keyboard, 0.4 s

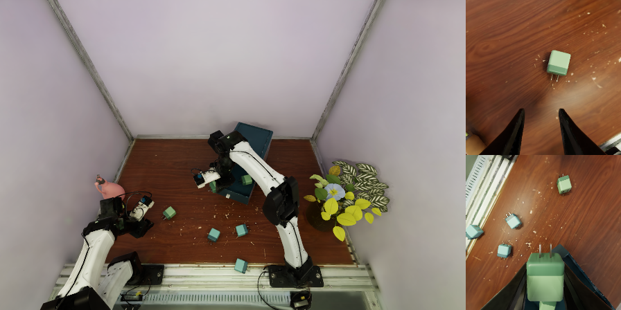R -61 702 407, -33 93 -17, -49 -1 87, 40. L -360 829 304, 23 87 43, 88 0 -47, 51. Camera 898, 1 77 63, 100 -1 0

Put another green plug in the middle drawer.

R> d50 f28 w46 e7 l3 x40 L> x1
